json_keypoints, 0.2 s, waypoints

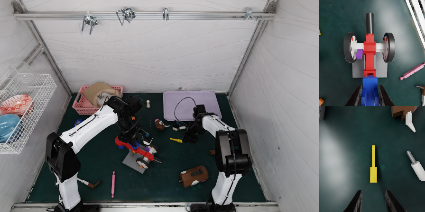R 355 -208 60, 13 40 -91, 95 -30 0, 37. L 263 46 176, -16 -26 -95, -89 46 2, 24. Camera -125 -61 900, 65 -1 -76, -1 -100 0
{"right": {"points": [339.4, -256.4, 168.7, 327.5, -199.7, 59.9, 381.8, -217.0, 59.8]}, "left": {"points": [281.7, 77.0, 290.3, 243.6, 56.0, 176.4, 282.4, 36.0, 175.4]}}

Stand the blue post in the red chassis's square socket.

{"right": {"points": [339.4, -256.5, 168.7, 328.0, -199.8, 59.9, 381.3, -216.9, 59.9]}, "left": {"points": [282.0, 76.2, 288.5, 255.3, 51.1, 173.8, 273.1, 42.0, 173.4]}}
